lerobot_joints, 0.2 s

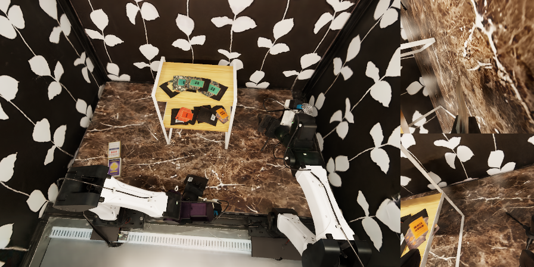R joints 1 58 46 -13 -12 18, 348 -259 258, 88 23 -42, 6 -93 -37, 94. L joints -90 89 44 -24 -47 33, 124 1 90, 72 -26 -64, -58 27 -77, 3. Camera -117 -13 890, 52 2 -85, 6 -100 1
{"right_j1.pos": 1.3, "right_j2.pos": 57.6, "right_j3.pos": 45.9, "right_j4.pos": -13.5, "right_j5.pos": -12.4, "right_j6.pos": 18.3, "right_grip.pos": 100, "left_j1.pos": -90.0, "left_j2.pos": 89.0, "left_j3.pos": 44.5, "left_j4.pos": -23.8, "left_j5.pos": -46.8, "left_j6.pos": 32.5, "left_grip.pos": 3}

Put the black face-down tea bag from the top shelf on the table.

{"right_j1.pos": 1.3, "right_j2.pos": 57.6, "right_j3.pos": 45.9, "right_j4.pos": -13.5, "right_j5.pos": -12.4, "right_j6.pos": 18.3, "right_grip.pos": 100, "left_j1.pos": -91.0, "left_j2.pos": 94.1, "left_j3.pos": 39.5, "left_j4.pos": -15.2, "left_j5.pos": -46.9, "left_j6.pos": 28.6, "left_grip.pos": 0}
